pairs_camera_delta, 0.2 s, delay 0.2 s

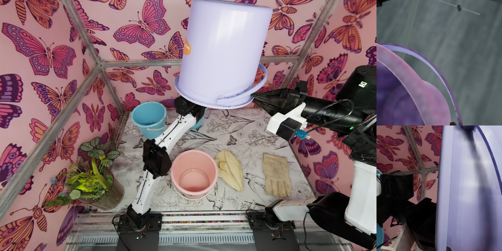R 168 -69 386, -88 -30 36, 0 -77 -63, 7. L 127 -167 461, 56 -30 -78, 38 -74 55, 14. Camera 858, -2 -64 -77

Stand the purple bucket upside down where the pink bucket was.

R: position x=-1 y=-2 z=+5 rotation rx=-0.5 ry=+0.9 rz=+0.4 grip=-7 | L: position x=+15 y=-3 z=+24 rotation rx=-3.2 ry=-0.9 rz=+0.9 grip=-6
